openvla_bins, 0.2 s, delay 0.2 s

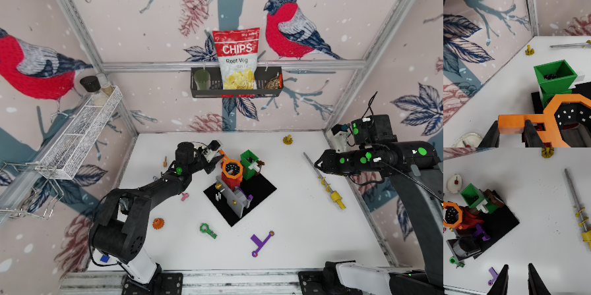R 323 56 597, -21 17 96, 97 15 18, 22. L -9 26 787, 73 -30 62, 57 76 -31, 26. Camera 798, -1 -65 -76

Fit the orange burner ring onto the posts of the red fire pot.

128 128 128 128 128 128 65 128 129 131 123 131 125 0
